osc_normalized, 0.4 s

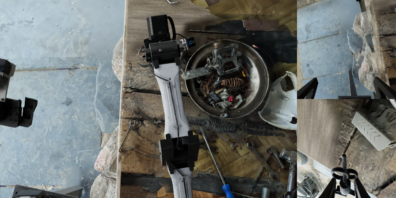R 545 -34 97, 33 12 -94, -82 -46 -35, 31. L 279 277 307, 46 1 -89, -1 -100 -2, 95. Camera 186 -79 1068, 20 4 -98, 19 -98 0

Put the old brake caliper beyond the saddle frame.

[0.011, 0.060, -0.194, -0.009, 0.026, 0.063, 1.00, 0.000, 0.000, 0.000, 0.000, 0.000, 0.000, -1.00]
